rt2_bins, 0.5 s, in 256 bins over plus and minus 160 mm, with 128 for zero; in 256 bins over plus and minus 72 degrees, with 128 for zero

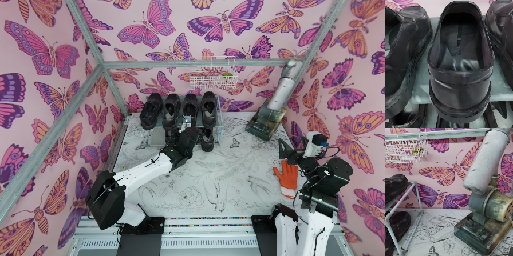R 233 -326 351, 99 10 -4, 10 -99 -3, 92. L 375 96 258, 95 0 -32, -1 -100 -5, 92. Camera -127 65 868, 64 0 -77, -1 -100 -1

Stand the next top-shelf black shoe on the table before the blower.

0 128 128 128 128 128 128 0 172 128 122 128 130 130 0
